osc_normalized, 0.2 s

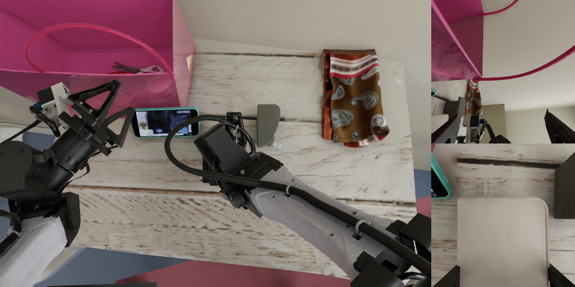R 319 -6 38, 45 6 -89, 8 -100 -3, 81. L 360 194 233, 82 -57 5, -7 -2 100, 91. Camera 103 16 701, 37 2 -93, 5 -100 0

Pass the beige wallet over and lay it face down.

[-0.002, -0.002, -0.005, -0.009, 0.000, 0.009, -0.38, 0.000, 0.000, 0.000, 0.000, 0.000, 0.000, -1.00]
